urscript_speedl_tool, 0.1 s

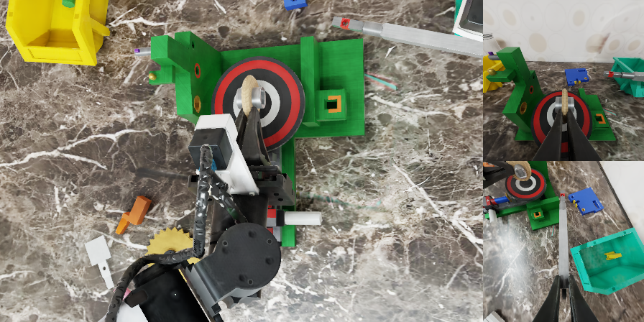R 80 543 135, -56 79 25, 32 -7 94, 14. L -184 579 90, 0 29 96, 100 0 0, 8. Camera 692, -31 95 8, 95 32 0

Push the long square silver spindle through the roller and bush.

speedl(in_tool([-0.012, -0.020, 0.034, 0.24, 0.14, -0.54]), a=5) # right
rq_move(255) # right
speedl(in_tool([-0.018, 0.002, -0.004, 0.00, -0.03, 0.09]), a=5) # left
rq_move(255) # left
